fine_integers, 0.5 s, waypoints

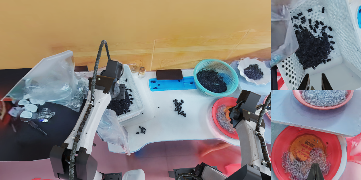R 237 -466 134, 15 -66 -74, -98 -22 0, 2. L 381 130 175, 34 -3 -94, -9 -100 0, 21. Camera 48 52 844, 46 -2 -89, -6 -100 -1
23704,-46572,13397,20074,-16032,7846,198,38087,13022,17489,30784,-1364,5389,2128

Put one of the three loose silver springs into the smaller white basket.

23887,-45438,13372,20398,-15749,7835,0,37400,13705,18652,30634,-1355,5968,2230
